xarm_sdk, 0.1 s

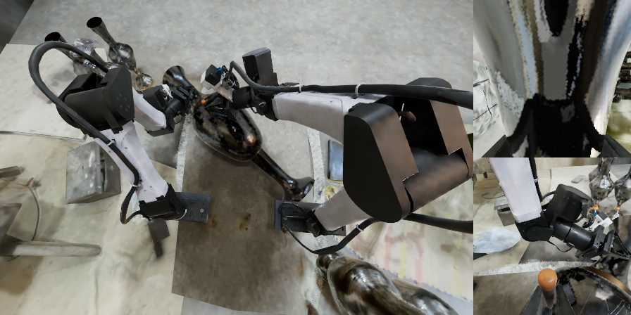R 318 128 294, -2 94 -35, 100 1 -4, 11. L 477 264 130, 86 -35 -38, 27 -33 91, 70. Camera 50 1 709, 25 6 -97, 8 -100 -4
right.set_servo_cartesian([317.9, 127.8, 294.4, -173.6, -69.6, 84.7])
right.set_gripper_position(98)
left.set_servo_cartesian([476.5, 264.0, 129.8, 112.6, -10.8, 63.1])
left.set_gripper_position(649)

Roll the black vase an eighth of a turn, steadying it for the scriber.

right.set_servo_cartesian([319.0, 128.1, 303.0, -177.0, -69.2, 87.1])
right.set_gripper_position(0)
left.set_gripper_position(467)
